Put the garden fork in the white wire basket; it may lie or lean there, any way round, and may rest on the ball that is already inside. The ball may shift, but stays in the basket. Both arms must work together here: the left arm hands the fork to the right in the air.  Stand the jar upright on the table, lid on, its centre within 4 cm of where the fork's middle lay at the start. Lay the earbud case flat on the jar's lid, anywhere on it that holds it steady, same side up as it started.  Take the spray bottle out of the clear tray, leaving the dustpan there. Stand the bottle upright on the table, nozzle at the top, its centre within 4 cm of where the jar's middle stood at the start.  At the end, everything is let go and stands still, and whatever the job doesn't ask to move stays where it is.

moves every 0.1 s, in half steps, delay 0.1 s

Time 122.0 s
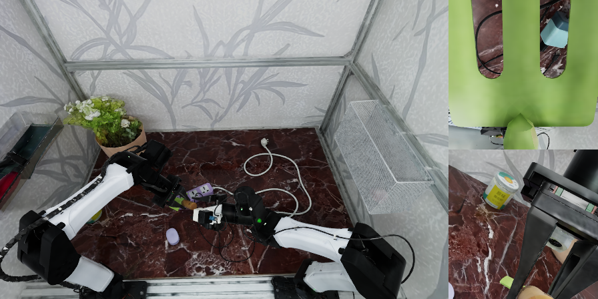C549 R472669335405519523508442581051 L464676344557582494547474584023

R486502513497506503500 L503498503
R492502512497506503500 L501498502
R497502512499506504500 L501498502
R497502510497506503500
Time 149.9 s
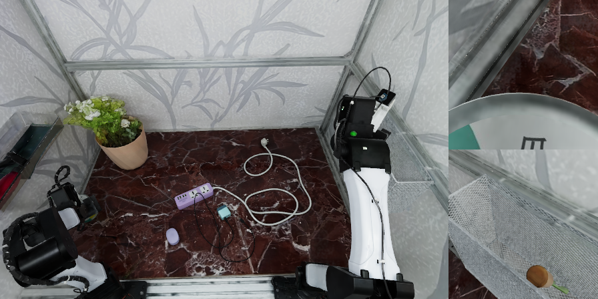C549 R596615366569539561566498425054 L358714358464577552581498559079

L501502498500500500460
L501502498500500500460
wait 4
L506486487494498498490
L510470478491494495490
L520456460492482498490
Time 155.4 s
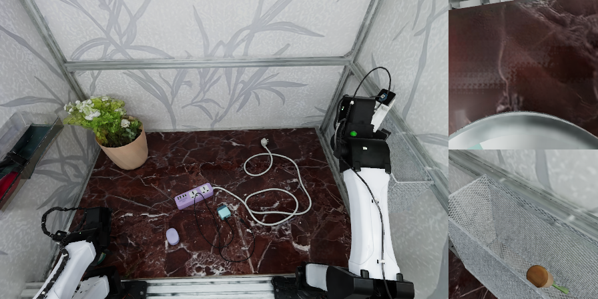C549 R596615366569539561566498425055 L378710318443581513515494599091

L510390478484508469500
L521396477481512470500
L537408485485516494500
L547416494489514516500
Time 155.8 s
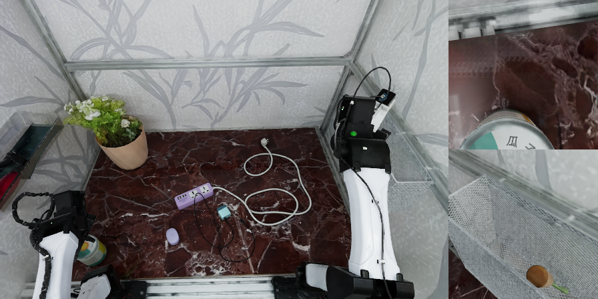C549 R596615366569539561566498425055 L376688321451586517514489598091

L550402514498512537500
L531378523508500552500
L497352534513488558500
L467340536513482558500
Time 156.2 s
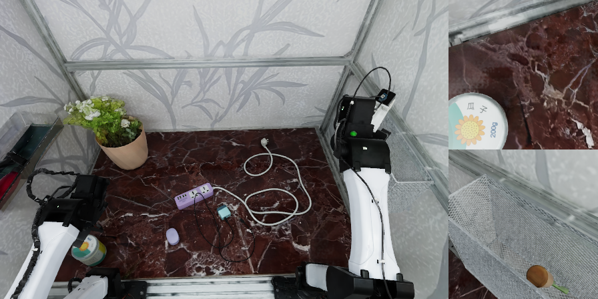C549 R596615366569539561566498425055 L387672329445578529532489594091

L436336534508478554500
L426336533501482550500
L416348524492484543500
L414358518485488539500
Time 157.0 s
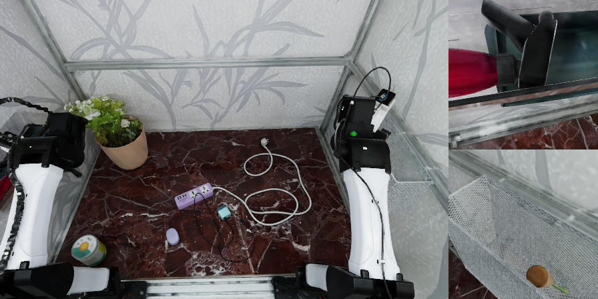C549 R596615366569539561566498425055 L369629348419553524521489597091

L473462492482498514500
L478470488485498510500
L488484484485498508500
L493492481486496506500
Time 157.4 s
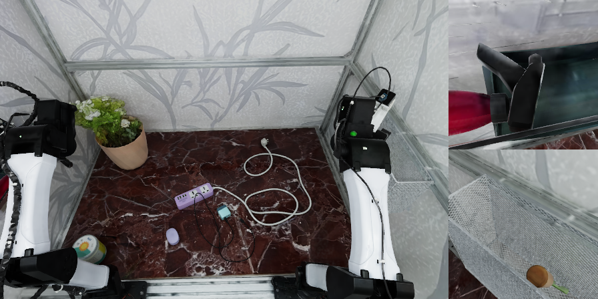C549 R596615366569539561566498425055 L365623350417551522521493597091

L495496482488496507500
L495496482490496507500
L497496481490498506500
L497496481492498506500
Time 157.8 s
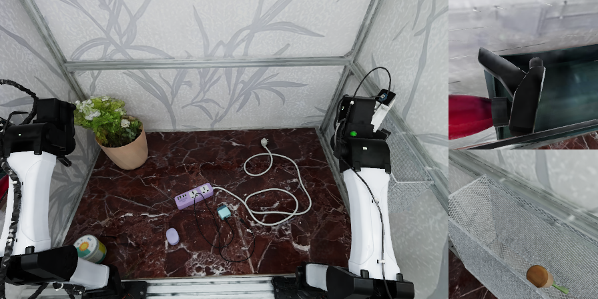C549 R596615366569539561566498425055 L365622350416551521521495598091

L497496481492496506500
L497496482492496506500
L497496481492496506500
L497496482492496506500
L497496482492496506500
L497496482493496504500
L497496482493496504500
L497496482493496504500
L497496482493496504500
L497498482493496504500
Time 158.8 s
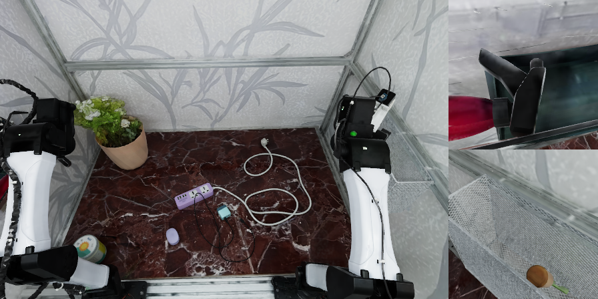C549 R596615366569539561566498425055 L365622350416551521521495598091

L498496485495498505500
L497498487495498505500
L497496487495498505500
L497496487495498505500
L497498487495498505500
L497498487495498505500
L497498487495498505500
L497498487495498505500
L497498487495498505500
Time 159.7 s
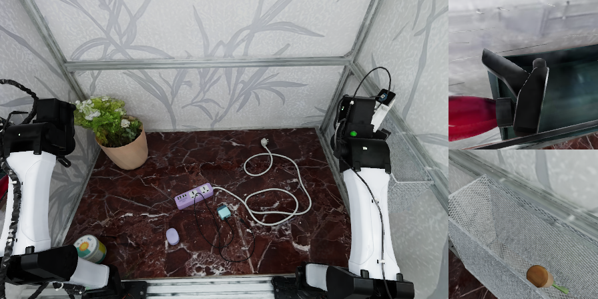C549 R596615366569539561566498425055 L365622349416550520521497598091

L499498487
L499500489
L500498492
L502500494
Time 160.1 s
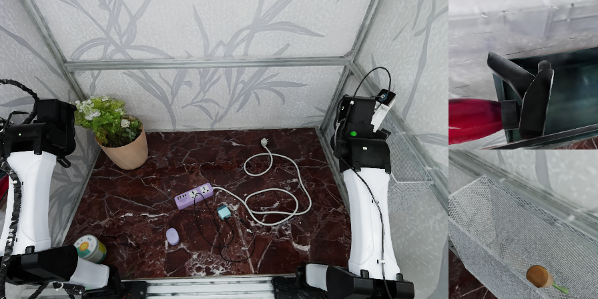C549 R596615366569539561566498425055 L364622349415549518520499598091

L502498494
L502498494
L481502509505496495500
L460504524511494489500
L422512534512488487500
L399520549511486484500
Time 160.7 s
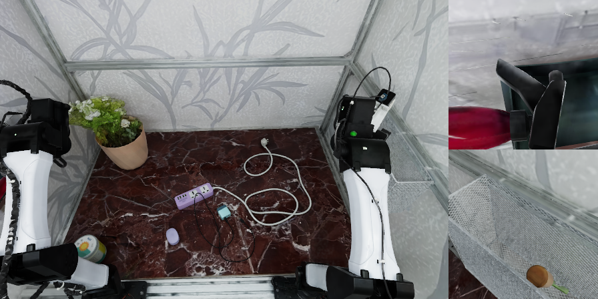C549 R596615366569539561566498425055 L359622348415550514515498599091

L400532547506492485500
L410538546506498487500
L438538530503504488500
L455536519500504492500
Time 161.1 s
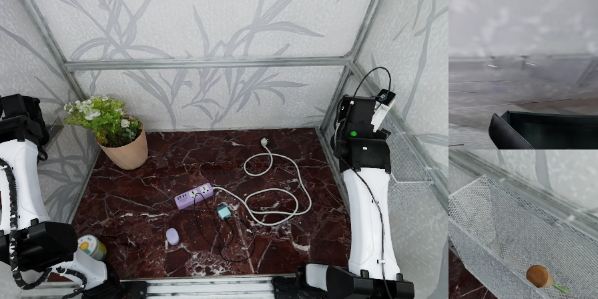C549 R596615366569539561566498425055 L342627351416555505504497600091

L473534515498506493500
L481530516498506493500
L489518518502506494500
L493510517504506495500
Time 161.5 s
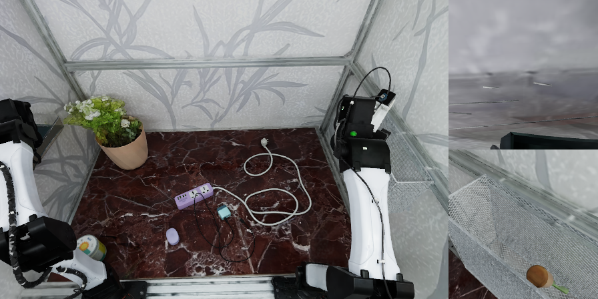C549 R596615366569539561566498425055 L338631350418557503504501600091

L497510518504506495500
L497510518505504497500
L497510518505504497500
L497510518505504497500
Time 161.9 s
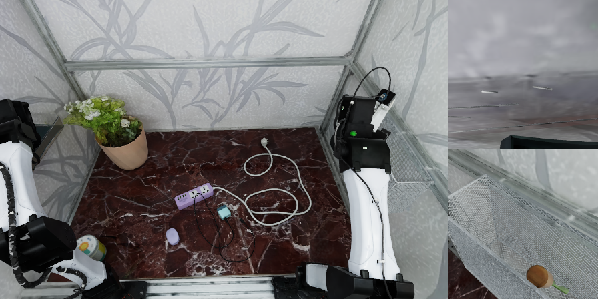C549 R596615366569539561566498425055 L337631350418557503504501600091

L500506516505504497500
L500506516505504497500
L500506515505504495500
L500506515505504495500
L500508515505504495500
L500506515505502497500
L498506514505502497500
L498506514505502497500
L498506514505502497500
L498506514505502497500
L498506514505502497500
L498506514505502497500
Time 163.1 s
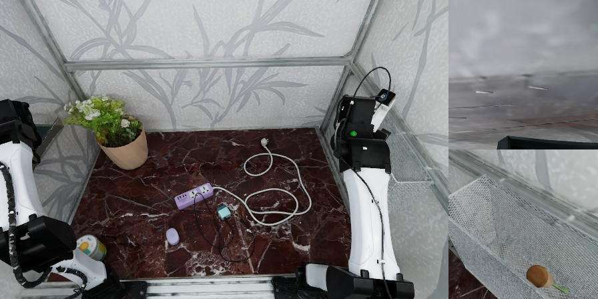C549 R596615366569539561566498425055 L337631351418557504505501600091

L499504512
L500502508
hold
hold
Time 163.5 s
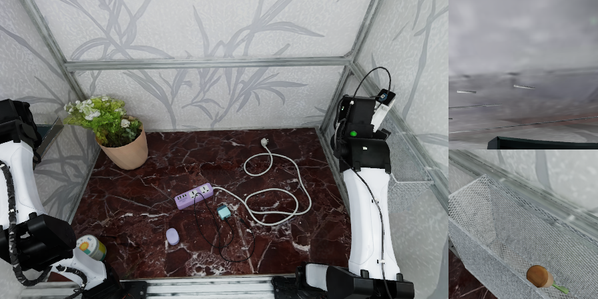C549 R596615366569539561566498425055 L337632352419558505506500600091

hold
L500498500502500501460
L500498500502500501460
L500498500500500500460
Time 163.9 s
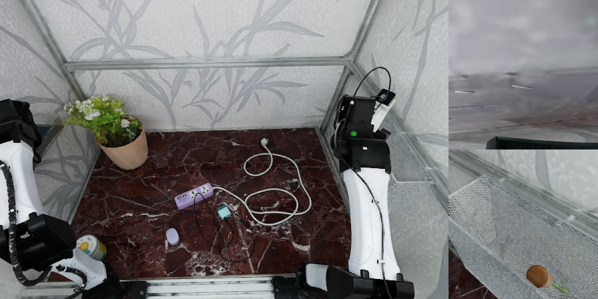C549 R596615366569539561566498425055 L337632352419558505506499600066

L501498498500500500460
L501498498500500500460
L501498498500500500460
hold
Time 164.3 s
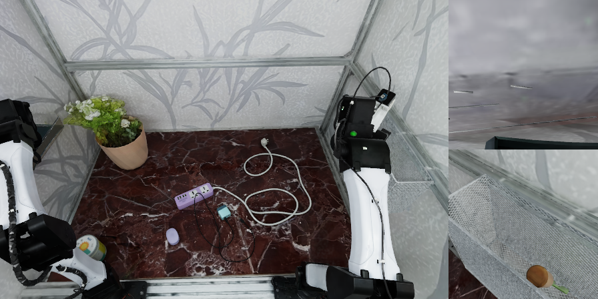C549 R596615366569539561566498425055 L337632352419558505506499600060

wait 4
L502478494495500503490
L503458490490500506490
L510416494491504518490
L517388499491508526490
L543388504491514533490
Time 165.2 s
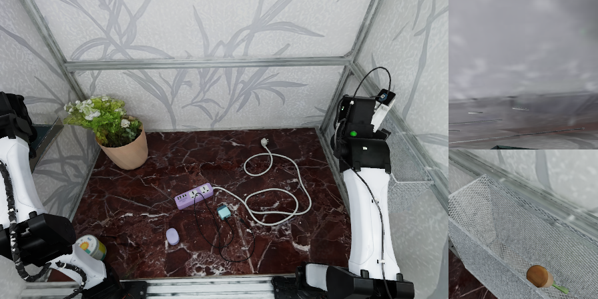C549 R596615366569539561566498425055 L337624353417555507507498600060

L564398509493518533490
L601440511492524529490
L627456506499528527490
L644474499508526525490
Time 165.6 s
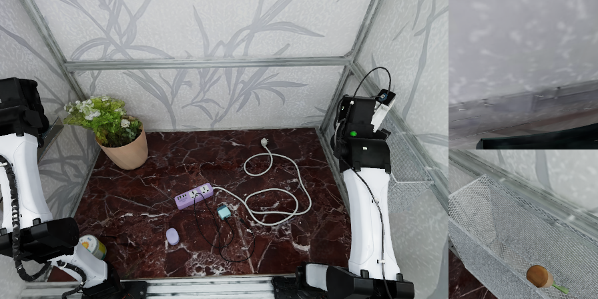C549 R596615366569539561566498425055 L349612359412544519521501598060

L642484496519522522490
L612520492534510518490
L585554493546498513490
L542592483567482504490
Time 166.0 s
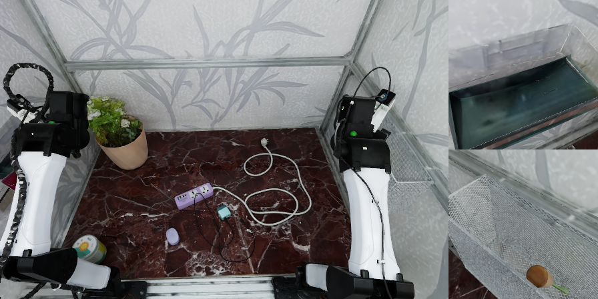C549 R596615366569539561566498425055 L374615360414535538540498592060

L516602481590472496490
L490612476607466490490
L477610479618466485490
L464604486624472479490
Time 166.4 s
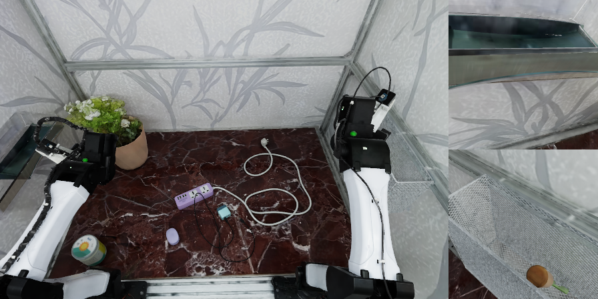C549 R596615366569539561566498425055 L377640356411526538531471591060

L458600493624478472490
L443590490626480471490
L434584490627484469490
L419578486627490469490
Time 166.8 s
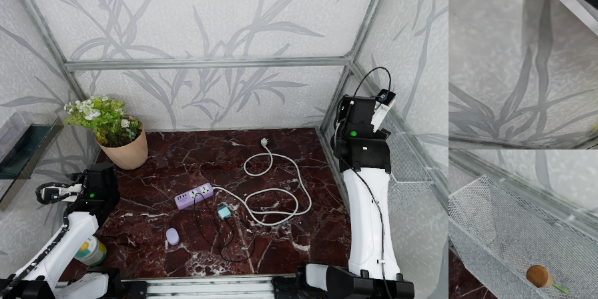C549 R596615366569539561566498425055 L369664351408518535512429569060

L411568485629494469490
L424558497612500477490
L441546511598508484490
L469526522576512494490
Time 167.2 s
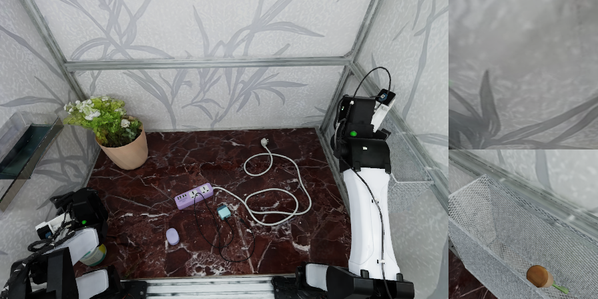C549 R596615366569539561566498425055 L353683344407518531492405531060

L485514523560512500490
L500504521543512504490
L505510512526510503490
L507512506514508502490
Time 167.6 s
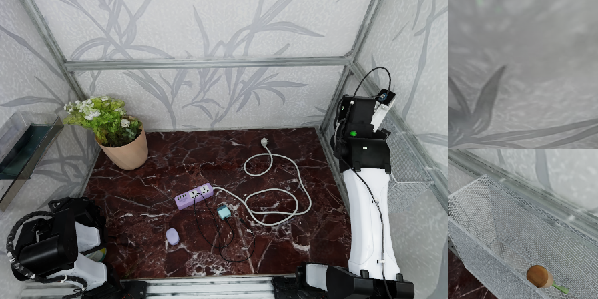C549 R596615366569539561566498425055 L349689346407511536491401506060

L508516502506508502490
L506514500502506501490
L507514498498506499490
L507514496495506496490
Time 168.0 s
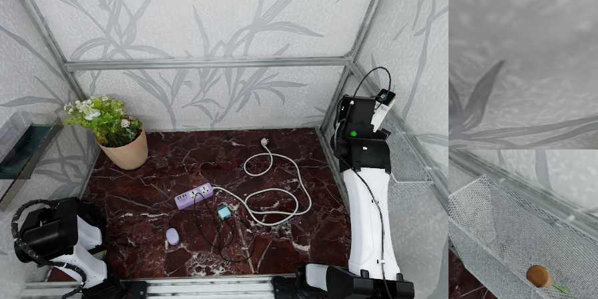C549 R596615366569539561566498425055 L349689347408507538493400499060

L507514496495504496490
L507514496495504496490
L509514496494504498490
L509514496494504498490
L507514496494504498490
L507514496494504498490
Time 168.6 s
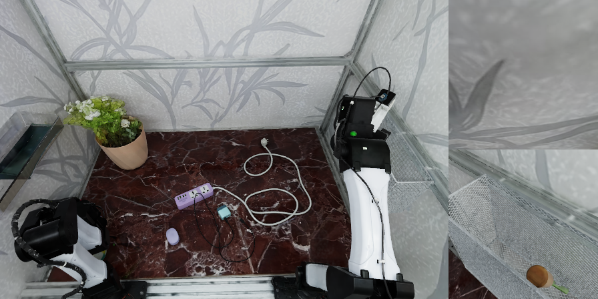C549 R596615366569539561566498425055 L348689347408507538493400499060

L507514496492504498490
L509514496492504498490
L507514496492504498490
L507514496492504498490
L507514496492504498490
L507514496492504498490
L507514496492504498490
L507514496492504498490
L507514496492504498490
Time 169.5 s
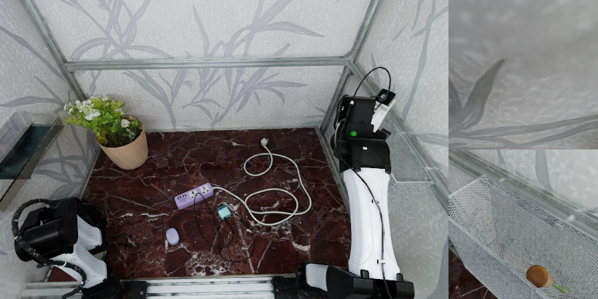C549 R596615366569539561566498425055 L349689347408506539493400499060

L505514497492502498490
L504514499492502498490
L502514499492502498490
L502514499492500498490
L502514499492500498490
L502514499492500498490
L502514499492500498490
L502506501496500499532
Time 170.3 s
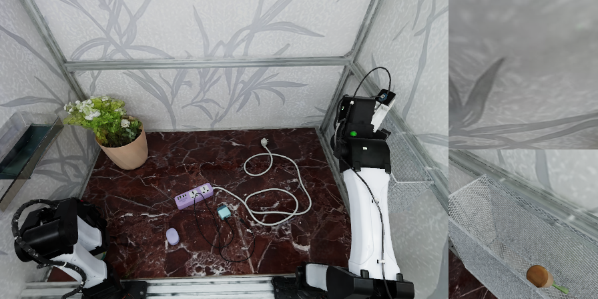C549 R596615366569539561566498425055 L349689347408506539493400498060

L498498499500500500532
L498496499500500500527
L498486501506500502500
L481480484509492505500
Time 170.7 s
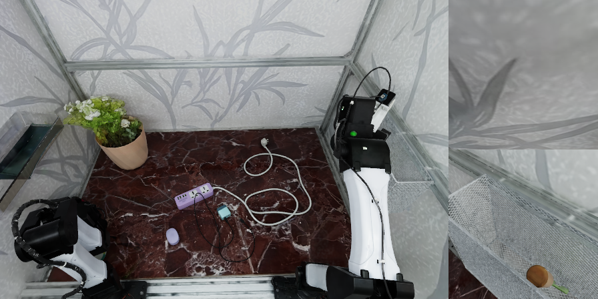C549 R596615366569539561566498425055 L349692346409510539491400503091

L465476468511486505500
L457470453509482505500
L460466451507484504500
L486454469501496502500
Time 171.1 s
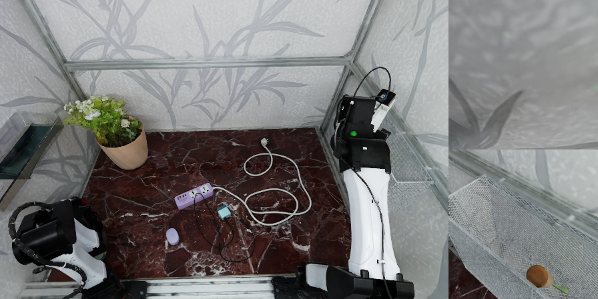C549 R596615366569539561566498425055 L345692341406511532490401503091

L507450483496504501500
L529448493487514496500
L538456496476518489500
L550464499465524484500
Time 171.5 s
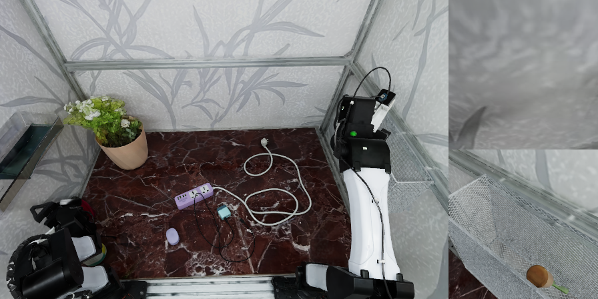C549 R596615366569539561566498425055 L345682336406509533491400502091

L555468505457526482500
L576480504447536483500
L595494502435542486500
L620512494425552494500
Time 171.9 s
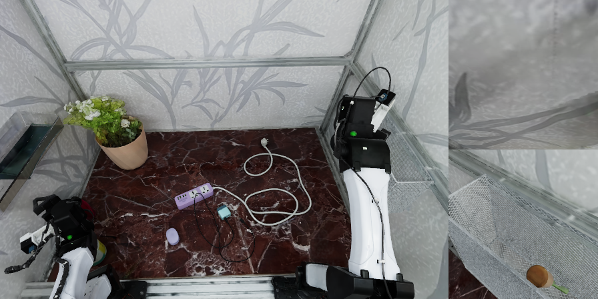C549 R596615366569539561566498425055 L355673337413519545488402518091

L633520485418554504500
L641528477416560510500
L639530470417560516500
L634524465422560518500
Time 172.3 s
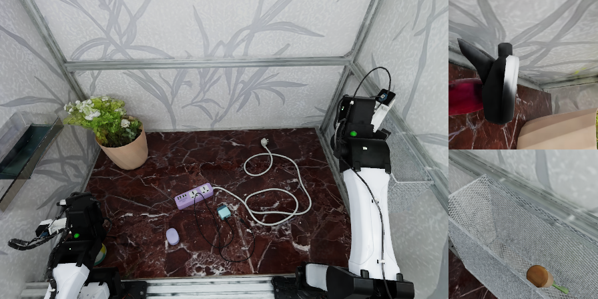C549 R596615366569539561566498425055 L380675340436540565504416555091

L629522463428558519500
L630534457429558516500
L634540452431558510500
L636540451432556506500
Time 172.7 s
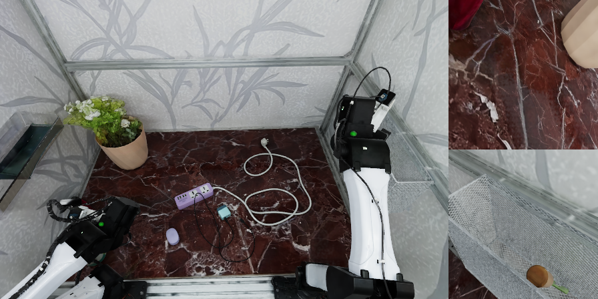C549 R596615366569539561566498425055 L407681337461564566540447575091

L640538452433558502500
L643538457438556497500
L648538460443558495500
L631534464450554494500
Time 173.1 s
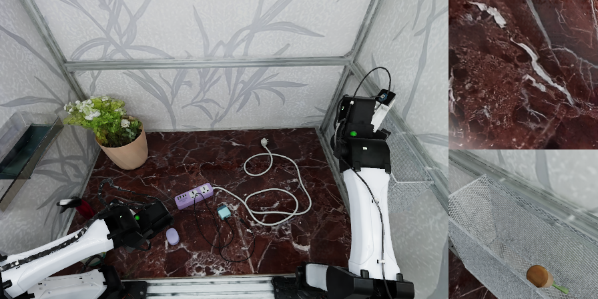C549 R596615366569539561566498425055 L430690330476584548568479570091

L615528466455550496500
L590518473464540494500
L576512480472532494500
L557504489483522493500
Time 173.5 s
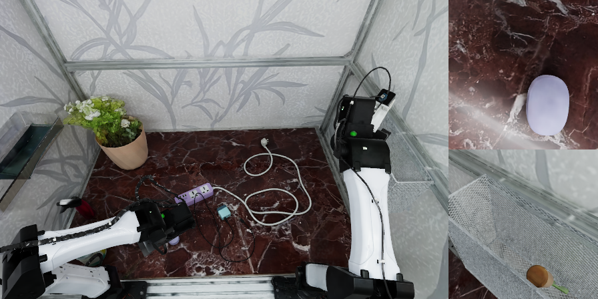C549 R596615366569539561566498425055 L446696325483594530583497555091

L545498494489518495500
L532494498495510495500
L524490505500506494500
L517488507504504495500
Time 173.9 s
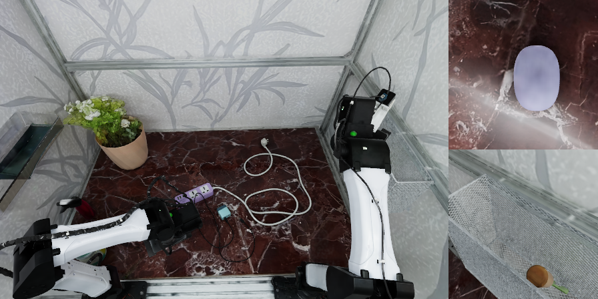C549 R596615366569539561566498425055 L450698322486596523588502548091

L516486509504502495500
L516486509505500495500
L516486511506500493500
L514488510505500495500
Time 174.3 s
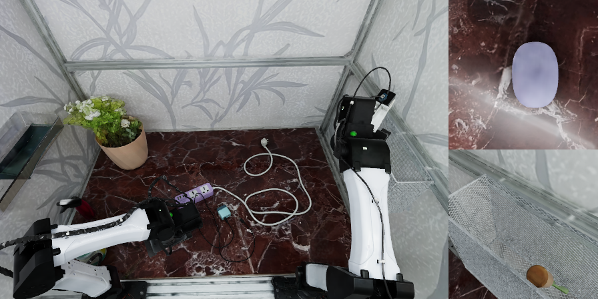C549 R596615366569539561566498425055 L451698322486597522588502547091

L514488510505500495500
L514488510505500495500
L514488510505500495500
L514488510505500495500
L512490510505500495500
L507492506
L503496505
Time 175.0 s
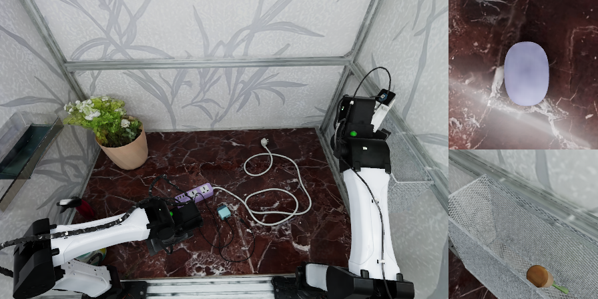C549 R596615366569539561566498425055 L452697323488597523588500547091

L501496504
L501496504
L501496504
L501496504
L501496502
L501496502
L501498502
L499498504
L499498504
L499498504
L499498504
L495516511502498501487
L490534520502498501487
L481568530502500501492
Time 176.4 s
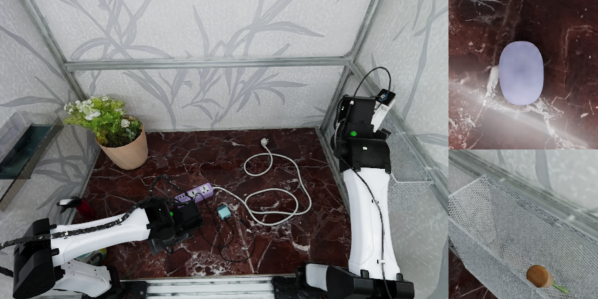C549 R596615366569539561566498425055 L453697324490596524588498547082

L471594538
L475598537
L488588536
L500568531505502497500
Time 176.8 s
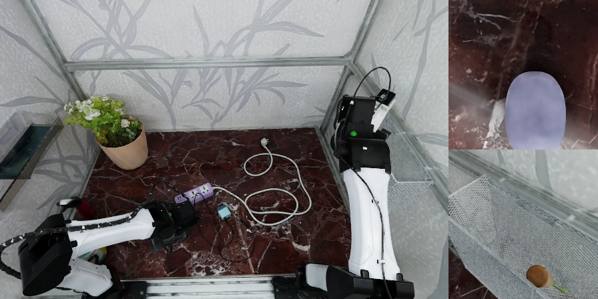C549 R596615366569539561566498425055 L448710328487597522588501548078

L501554525505502497500
L499540518
L494532513
L492522508
